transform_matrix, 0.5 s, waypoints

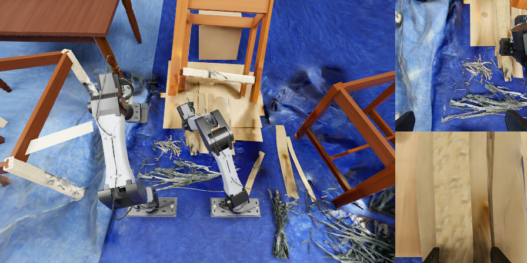R 459 15 39, 54 -3 -84, 2 -100 5, 53. L 276 228 398, 47 1 -88, 1 -100 0, 92. Camera -180 -21 1079, 49 1 -87, 1 -100 0
right matrix: 0.842 0.024 0.538 0.459 0.049 -0.998 -0.032 0.015 0.537 0.053 -0.842 0.039; gripper: 0.053
left matrix: 0.884 0.013 0.468 0.276 0.009 -1.000 0.010 0.228 0.468 -0.004 -0.884 0.398; gripper: 0.092

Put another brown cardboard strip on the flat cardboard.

right matrix: 0.806 0.027 0.591 0.459 0.039 -0.999 -0.008 -0.003 0.590 0.029 -0.807 0.079
left matrix: 0.883 0.013 0.469 0.276 0.010 -1.000 0.010 0.228 0.469 -0.004 -0.883 0.398
